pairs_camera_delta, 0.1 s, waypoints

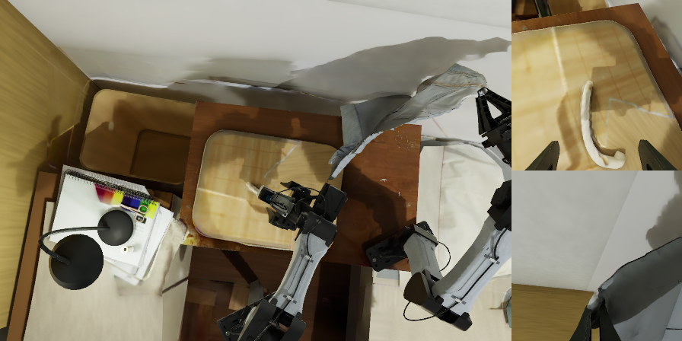R 413 -137 766, -49 -86 16, 16 10 98, 9. L 58 72 1130, -50 -33 80, 48 -87 -6, 75. Camera 1248, 0 -15 -99

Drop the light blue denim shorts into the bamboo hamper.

R: position x=-11 y=+2 z=+12 rotation rx=-0.2 ry=-0.4 rz=-1.2 grip=-9 | L: position x=+7 y=-36 z=-59 rotation rx=+4.5 ry=+0.3 rz=+12.6 grip=+1
